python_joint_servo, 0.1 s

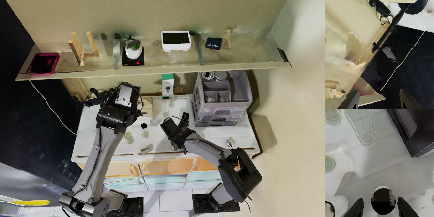R joints 37 89 54 -31 32 51, 323 -86 42, 59 -22 -78, -36 -93 -1, 49. L joints -21 79 96 -67 -49 96, 336 233 316, 66 56 -50, -74 36 -57, 57. Camera -86 33 903, 55 -3 -84, -5 -100 0
right.servo_j([0.638, 1.548, 0.948, -0.537, 0.567, 0.883])
right.gripper.move(0.049)
left.servo_j([-0.359, 1.384, 1.684, -1.165, -0.853, 1.684])
left.gripper.move(0.057)

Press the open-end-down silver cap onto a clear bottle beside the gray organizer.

right.servo_j([0.619, 1.571, 0.918, -0.459, 0.526, 0.848])
left.servo_j([-0.359, 1.385, 1.684, -1.165, -0.853, 1.684])
left.gripper.move(0.058)
